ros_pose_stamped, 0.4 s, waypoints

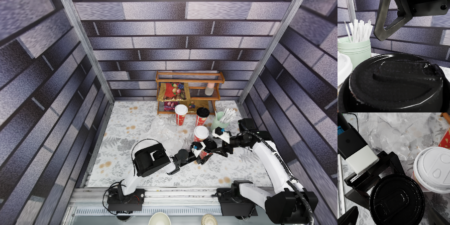R 215 -187 211, 22 71 -67, 94 -33 -4, 86. L 222 -161 131, 41 -91 2, -91 -41 2, 79. Camera -125 69 899, 64 0 -77, 0 -100 0
right_pose: {position: {x: 0.2147, y: -0.1867, z: 0.2107}, orientation: {x: -0.752, y: -0.521, z: -0.320, w: 0.248}}
right_gripper: {position: 0.0859}
left_pose: {position: {x: 0.2220, y: -0.1612, z: 0.1312}, orientation: {x: 0.593, y: -0.373, z: 0.595, w: 0.394}}
left_gripper: {position: 0.0791}

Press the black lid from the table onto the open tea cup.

right_pose: {position: {x: 0.2190, y: -0.1812, z: 0.2339}, orientation: {x: -0.725, y: -0.529, z: -0.358, w: 0.257}}
right_gripper: {position: 0.0864}
left_pose: {position: {x: 0.2208, y: -0.1626, z: 0.1321}, orientation: {x: 0.587, y: -0.382, z: 0.597, w: 0.391}}
left_gripper: {position: 0.0764}
